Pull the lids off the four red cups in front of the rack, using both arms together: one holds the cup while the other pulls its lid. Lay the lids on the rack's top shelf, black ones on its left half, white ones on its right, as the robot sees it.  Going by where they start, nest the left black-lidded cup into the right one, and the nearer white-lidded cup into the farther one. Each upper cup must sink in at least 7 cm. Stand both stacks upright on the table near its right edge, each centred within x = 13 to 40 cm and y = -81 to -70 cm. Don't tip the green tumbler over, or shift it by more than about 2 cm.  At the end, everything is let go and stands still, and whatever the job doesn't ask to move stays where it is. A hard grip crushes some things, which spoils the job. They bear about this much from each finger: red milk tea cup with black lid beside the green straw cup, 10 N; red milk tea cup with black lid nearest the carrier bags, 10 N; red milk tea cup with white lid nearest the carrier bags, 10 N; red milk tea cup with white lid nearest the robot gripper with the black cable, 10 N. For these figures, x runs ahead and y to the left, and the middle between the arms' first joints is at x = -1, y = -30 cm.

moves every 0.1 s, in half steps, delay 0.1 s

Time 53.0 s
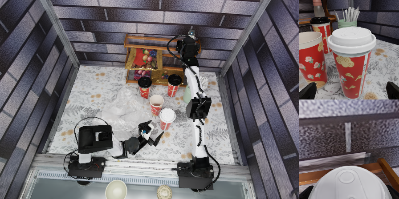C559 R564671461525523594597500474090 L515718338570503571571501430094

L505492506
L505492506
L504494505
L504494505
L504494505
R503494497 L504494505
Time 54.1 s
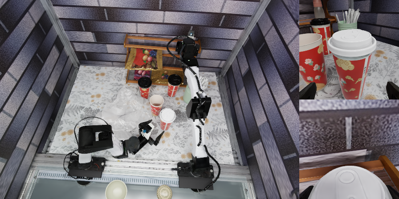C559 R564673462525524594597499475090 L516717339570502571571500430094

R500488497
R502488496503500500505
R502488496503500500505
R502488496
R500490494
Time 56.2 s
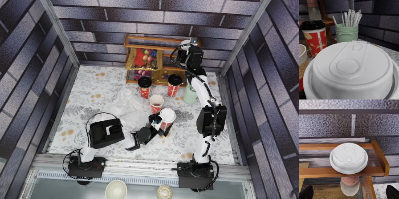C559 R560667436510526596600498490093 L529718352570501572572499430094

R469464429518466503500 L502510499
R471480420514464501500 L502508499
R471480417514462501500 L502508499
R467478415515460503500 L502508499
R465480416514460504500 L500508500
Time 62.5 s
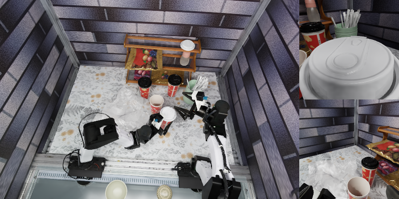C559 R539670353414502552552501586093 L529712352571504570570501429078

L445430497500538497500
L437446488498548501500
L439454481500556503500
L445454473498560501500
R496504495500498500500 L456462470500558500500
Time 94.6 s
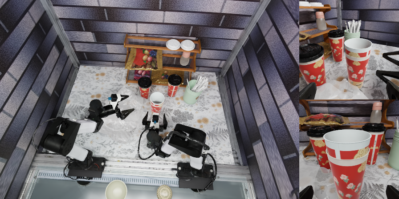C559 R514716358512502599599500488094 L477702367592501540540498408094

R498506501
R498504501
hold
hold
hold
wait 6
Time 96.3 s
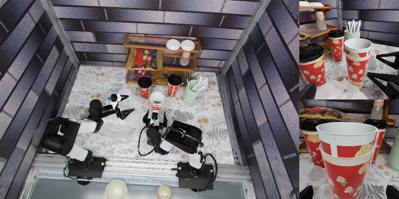C559 R515721364514504599599496486094 L477702367592501540540498408094

R495494534505494506500
R493492529505494506500
R496492532502496506500
R498492528502496506500
R497494521
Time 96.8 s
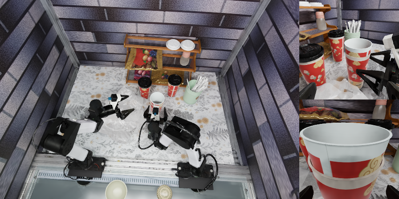C559 R516721372514503599599497486094 L477702367592501540540498408094

R496498517
R496500517
R496502517
R499502517
R499500514
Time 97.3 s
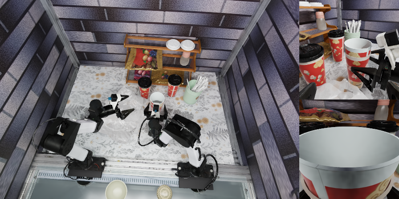C559 R516721376513503599599498487094 L477702367592501540540498408094

R498500507
R497500503
R497500500
hold
hold
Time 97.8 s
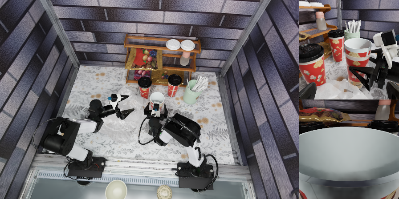C559 R516721377512503599599498488094 L477702367592501540540498408094

hold
R497500500501500502483
R497500500501500502483
R499498498501500502490
R499496498
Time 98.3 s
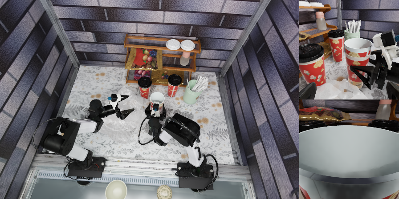C559 R515721377512503599599498488078 L477702367592501540540498408094

hold
R499496498
R499496498
hold
R499496498
hold
R499496498
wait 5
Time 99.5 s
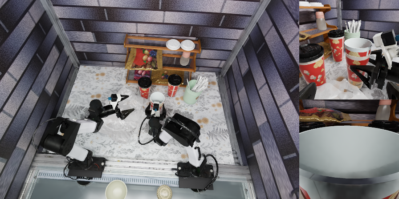C559 R515721377512503599599498488078 L477702367592501540540498408094

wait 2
R500482500
R500462500
R500438500
R500418500
R510428499
R519448497
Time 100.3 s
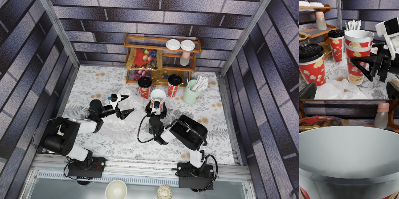C559 R516712377512502599599501488078 L477702367592501540540498408094

R546472492495500494500
R571484487495498494500
R563494488495500494500
R562496486496498495500 L507502505500498500500
R562498486497494497500 L514504507500496500500
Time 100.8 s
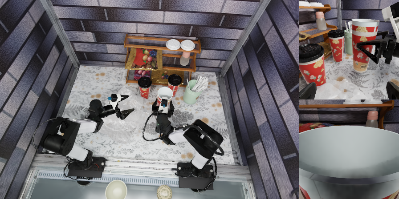C559 R526706376513502599599500487078 L477702367592501540540498408094

R581500481496494495500 L518506511500492500500
R588494483 L530510519500488500500
R582494482499494498500 L536516527498484501500
R577500482499492498500 L541518533498480501500
R549506487497492497500 L526512530500480500500
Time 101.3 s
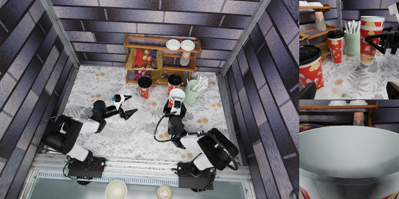C559 R543704372514502599599501486078 L483703368591501542542498409094

R545508488496490495500 L534514537501476502500
R553508489496490495500 L544516542501472502500
R574506484496492495500 L559520547501470502500
R551504488497492497500 L537516540501474502500
R539508490496488495500 L538518544501470502500
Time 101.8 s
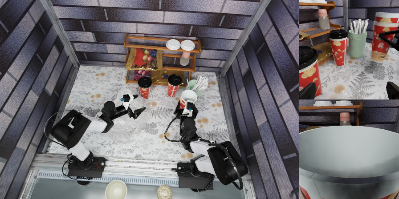C559 R559704370515502599599502485078 L493706372586501550550498414094

R542514490493486495500 L547518549501466502500
R561514488493488495500 L567524551501466502500
R566508491497488497500 L570530551500464503500
R557510496495484497500 L564530556500460503500
R543514498493482498500 L550526552500462503500
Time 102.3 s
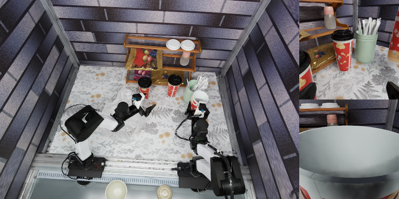C559 R574704369515502599599502485078 L507708378578501562562499422094

R538510502495482497500 L549532551498462504500
R542502506497482497500 L551540551497462505500
R540496510500484497500 L549546545495466507500
R547480518505484496500 L553552544494466508500
R551464525509482495500 L553556544492464509500
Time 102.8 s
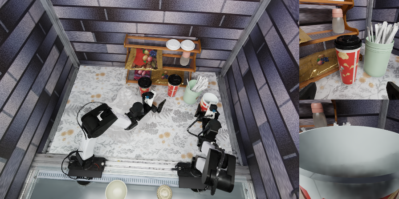C559 R588709369513509599599503486078 L520709386566498575575498434094

R549462524510484494500 L549552542492466509500
R551464525510484494500 L541556536492470512500
R552470527509484492500 L531558534492474512500
R555472527508488493500 L527556532492476512500
R552480527506490492500 L524560535492482512500
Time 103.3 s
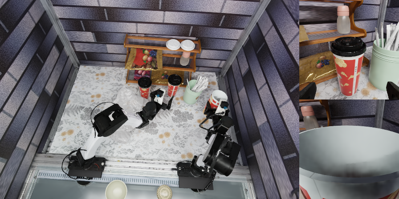C559 R603708374510509599599504490078 L531711392554497584584498446094

R546488526506488492500 L523560536492486512500
R534506518506490492500 L516558531493490511500
R520518512506492492500 L511556525493494511500
R504524505506494492500 L503552516493496511500
R500522503508496491500 L502544509492496509500
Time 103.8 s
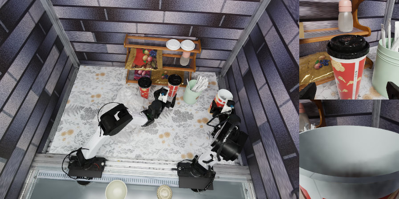C559 R611712378506509599600505493078 L536714397549498587587498451094

R499518498508498491500 L501540507494496508500
R497516497508498491500 L499540508494496508500
R496508495506498492500 L498540507494496508500
R498504494506498492500 L498540507494496508500
R498506494505500493500 L498540507494496508500
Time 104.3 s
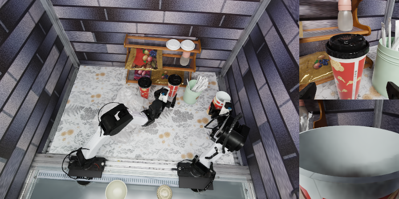C559 R611718378505507600600504495078 L536715397549499587587498451094

R498510494503500495500 L498540507494496508500
R498516494 L498540507494496508500
R498514494 L498540507495496507500
R499512496 L498538507495496507500
R499506496 L498538507495496507500
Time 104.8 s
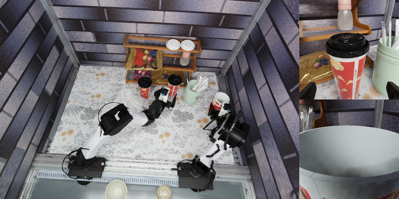C559 R611720378505506600600503495078 L536715397549500587587499451094

R499504496 L498538507495496507500
R499504496 L498538507495496507500
R500504494 L498538507495496507500
R499504496 L498534504495498507500
R499504496 L497524503497498505500
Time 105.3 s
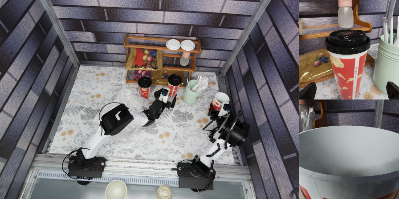C559 R611721378505505600600502495077 L536718398549501587587499451094

R500504494 L497508503
R499504496
R498504494
R498504494
R499504496
R499504496
R499504496
R499504496
R499504496
R499504496
R499504496
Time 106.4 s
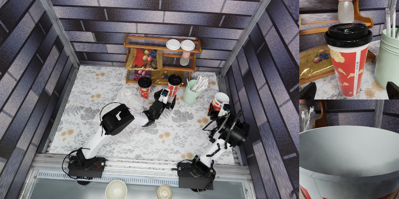C559 R611721378505505600600501495077 L536720398548503588588500452094

R500502497
hold
hold
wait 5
R502502499498500501517
R502502499498500501517
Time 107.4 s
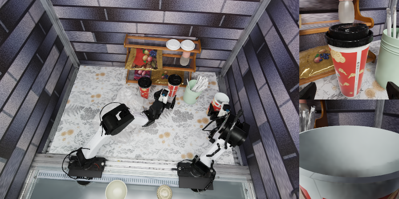C559 R611721378505505600600501495081 L536720398548503588588500452094

R502502499498500501510
hold
hold
hold
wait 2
R497498484 L507496518
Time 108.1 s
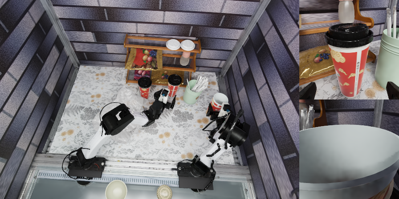C559 R611721378506505600600501494093 L536720398548503588588500452094

R497494466497498500500 L514494535
R496488443 L523494551
R494480431497498497500 L527502559
R487482429496494498500 L532514556497504505500
R480486433494492500500 L538520554497506505500
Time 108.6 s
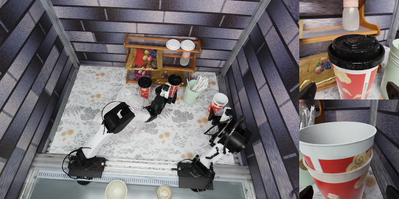C559 R612720367508508599600502492093 L538716407545500589589499455094

R466486451494484500500 L539522546495506507500
R450488464494478502500 L537522537495506507500
R432482479495468504500 L526520518495506507500
R419476488495464507500 L517518504497506505500
R411474497495460507500 L510516497498506504500
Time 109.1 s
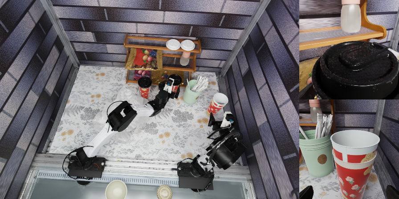C559 R606713358500507600600498501093 L543718416545501589589499455094

R408474503497458508500 L509510498498506501500
R421486507493462511500 L509510498498506501500
R425482511495464510500 L509510498
R425468517498462507500 L509508498
R432462519501466504500 L509508498
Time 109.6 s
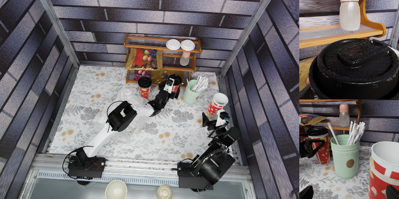C559 R591708358477507597597500523093 L543718416546502589589500454094

R430454520501466504500 L509508498
R429454521500464506500 L509506498
R434454522501466504500 L509506498
R434454522501466504500 L506506498
R430452523500466506500 L506504498
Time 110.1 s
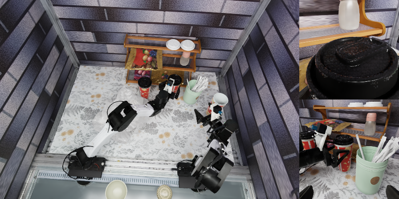C559 R577700362456505589590499544093 L544719416546503589589500454094

R434454522500468506500 L504502499
R437454522500468506500 L504504499
R446462520498472507500 L504504499
R449464520498474507500 L504504499
R464472513500482506500 L504504499
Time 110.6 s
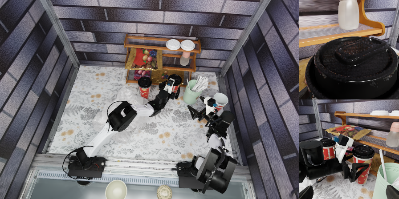C559 R565693366438504579579500562093 L544719416547503588588500453094

R468474512500484506500 L504504499
R472474511500484503500 L504502499
R472470513501484502500
R475468514504486502500
R477476510501488502500
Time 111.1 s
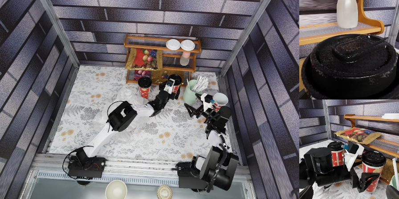C559 R559690367431503573573501569093 L544720416547503588588500452094

R478480508500490503500
R479476510501490502500
R479476510501490502500
R482480510500490503500
R488484508500492503500
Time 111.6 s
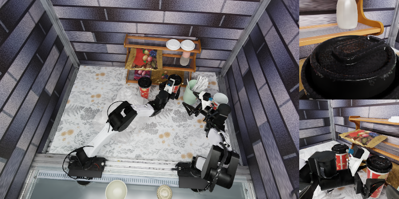C559 R556688368428502569569500572093 L544720416548503588588500452094

R491486508
R492484507
R492482507
R491482505
R491482505
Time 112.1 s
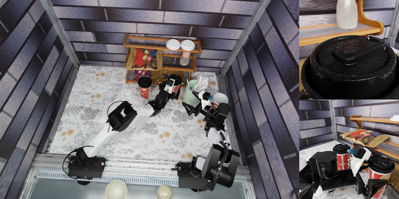C559 R555688369427502568568502573093 L544720416548503588588500452094

R495486504
R497490503
R497490503
R498490504
R498490504
R498490504
R498490504
R498490504
R497490503
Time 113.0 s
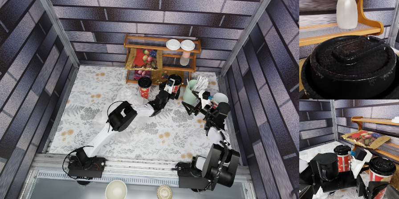C559 R555687369426502567567502574093 L544720416548503588588500452094

R496494501
R497498500
hold
hold
hold
L500500500500500500482
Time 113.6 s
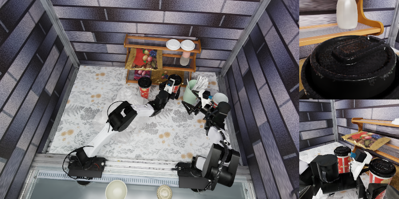C559 R555686369426501567567501574093 L544720416548503588588500452094

L500500500500500500482
L500500500500500500490
hold
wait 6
L500500500500500500504
hold
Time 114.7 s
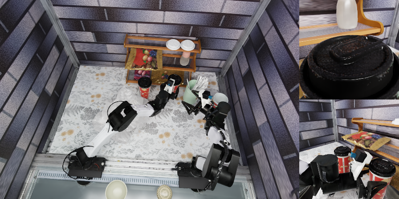C559 R555686369426501567567501574093 L544720416548503588588500452078

hold
hold
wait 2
L500500500500500500494
L500500500500500500494
hold
